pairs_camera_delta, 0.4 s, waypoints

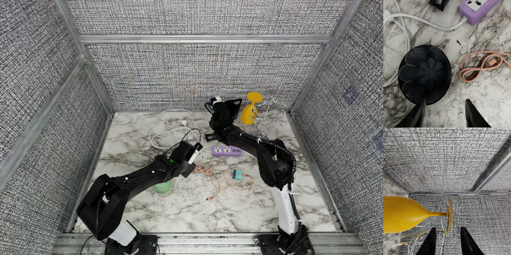R 229 -117 923, 67 -57 47, 1 -63 -78, 31. L -24 165 891, 19 10 98, 72 66 -21, 50. Camera 893, 0 -64 -77

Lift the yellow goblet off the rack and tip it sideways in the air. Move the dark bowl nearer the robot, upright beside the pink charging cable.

R: position x=+4 y=-14 z=-1 rotation rx=+1.1 ry=+1.7 rz=+0.0 grip=-1 | L: position x=+8 y=-2 z=+0 rotation rx=+0.0 ry=-0.7 rz=-0.1 grip=-5
